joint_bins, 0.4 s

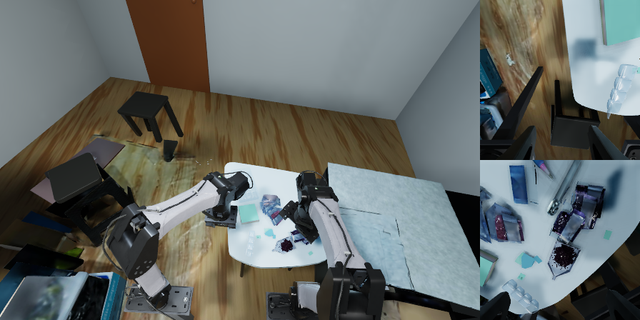R joints 1 74 59 -69 2 46, 226 -226 134, 11 -3 -99, -70 -71 -6, 92. L joints -42 94 76 -72 1 -39, 220 40 128, 0 0 -100, -4 -100 0, 54. Camera -122 -19 881, 65 1 -76, 5 -100 3

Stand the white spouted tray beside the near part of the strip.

133 138 109 145 123 164 255 147 116 124 121 129 147 151
